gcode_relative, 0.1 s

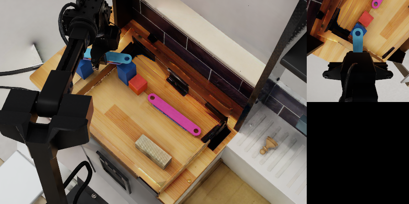R 294 201 91, 0 1 -100, -86 -50 -1, 20. Camera 28 -152 857, 30 25 -92, 64 -77 0

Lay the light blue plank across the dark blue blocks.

G91 G1 X0.1 Y-0.6 Z-4.4 A-0.5 B0.2 C0.1 S8.4
